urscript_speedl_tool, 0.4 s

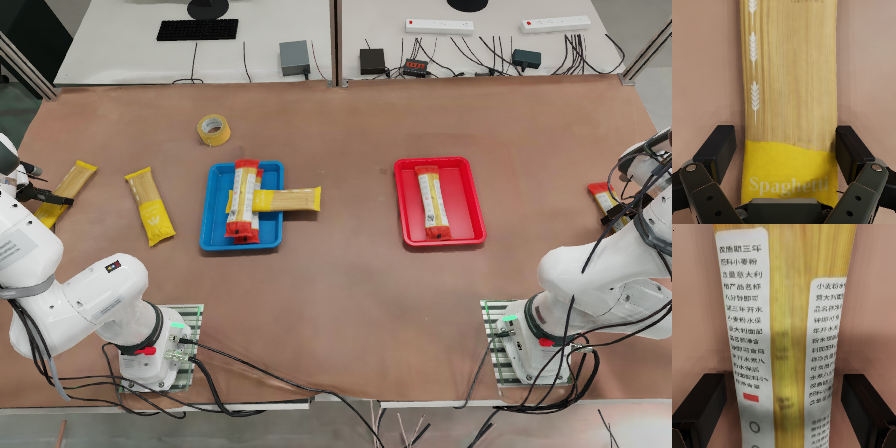R 900 1062 526, 0 100 0, 99 0 15, 82. L -983 1062 633, 13 93 35, 94 1 -35, 82. Camera 1073, -2 90 44, 100 2 0

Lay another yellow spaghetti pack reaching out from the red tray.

speedl(in_tool([0.001, 0.002, 0.001, 0.00, 0.00, 0.00]), a=5) # right
rq_move(0) # right
speedl(in_tool([-0.001, 0.002, 0.001, 0.00, 0.00, 0.00]), a=5) # left
rq_move(0) # left
